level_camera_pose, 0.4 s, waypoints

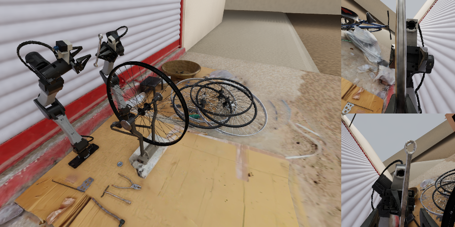R -396 213 732, 63 -30 72, 73 54 -42, 51. L -369 250 806, -32 -9 -94, -73 -61 30, 11. Camera 887, 0 61 79, 100 0 0
R401553433563470572573554458051 L408562452468491406427439530011

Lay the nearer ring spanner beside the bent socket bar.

R401551432562466571575554461052 L406557446464483408426446539000
